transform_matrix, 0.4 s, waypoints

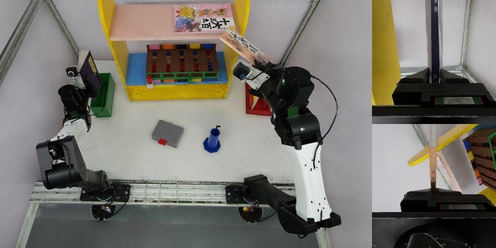R 284 -236 484, 97 22 -14, -23 49 -84, 5. L 426 398 245, 99 11 -10, -11 99 0, 15. Camera -198 -24 969, 49 -1 -87, 1 -100 1
right matrix: 0.111 -0.234 0.966 0.284 -0.844 0.491 0.216 -0.236 -0.525 -0.839 -0.143 0.484; gripper: 0.005
left matrix: -0.097 -0.111 0.989 0.426 -0.013 0.994 0.110 0.398 -0.995 -0.002 -0.098 0.245; gripper: 0.015

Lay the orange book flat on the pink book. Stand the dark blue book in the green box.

right matrix: 0.204 -0.120 0.972 0.270 -0.882 0.407 0.236 -0.224 -0.424 -0.906 -0.022 0.515; gripper: 0.000
left matrix: 0.028 -0.085 0.996 0.424 0.009 0.996 0.084 0.395 -1.000 0.007 0.028 0.268; gripper: 0.000
